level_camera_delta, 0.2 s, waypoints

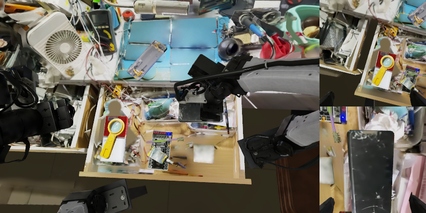R 66 684 231, -24 97 0, 4 1 100, 91. L -325 448 145, -8 90 43, 98 0 18, 92. Camera 702, -12 94 32, 99 13 0

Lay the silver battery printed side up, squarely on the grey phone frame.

R496457514505499505501 L522517493500497501500
